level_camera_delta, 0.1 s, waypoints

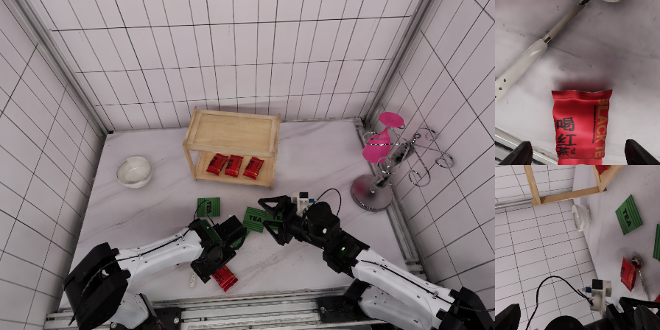R 45 742 337, -81 29 51, 16 94 -29, 91. L -103 893 231, 0 100 -1, 73 0 69, 73. Camera 948, 0 83 56, 100 1 0

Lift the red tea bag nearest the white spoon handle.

R500499500501500500501 L501502500500500500501
